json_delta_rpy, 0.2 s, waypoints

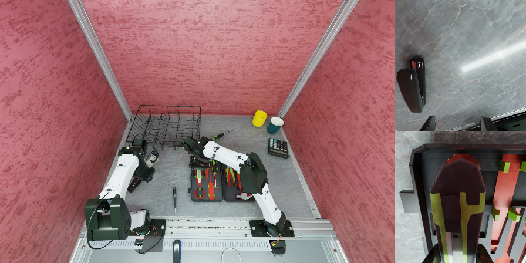R 284 45 60, 2 3 -100, 1 -100 -3, 34. L 207 313 115, 1 0 -100, -42 -91 -1, 43. Camera -113 58 898, 62 0 -78, 1 -100 1

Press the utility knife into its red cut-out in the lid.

{"right": {"position": {"x": -3.9, "y": -0.5, "z": -8.6}, "rotation": {"roll": -0.5, "pitch": 0.0, "yaw": 0.0}, "grip": 0.00}, "left": {"position": {"x": -0.1, "y": -0.1, "z": 0.2}, "rotation": {"roll": 0.0, "pitch": 0.0, "yaw": 0.1}}}
